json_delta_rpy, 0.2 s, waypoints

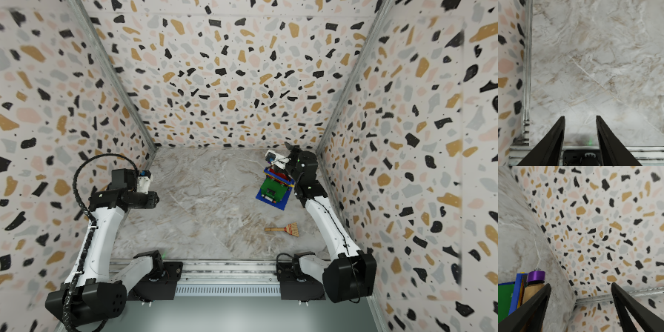R 398 -210 339, 93 32 -18, 30 -41 86, 84. L 233 334 198, 48 0 -87, 1 -100 1, 43. Camera -133 -52 872, 64 -3 -76, 0 -100 4

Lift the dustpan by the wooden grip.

{"right": {"position": {"x": -1.0, "y": -1.0, "z": -17.9}, "rotation": {"roll": -0.6, "pitch": 4.1, "yaw": -0.1}, "grip": 0.91}, "left": {"position": {"x": 0.0, "y": -0.3, "z": 0.0}}}
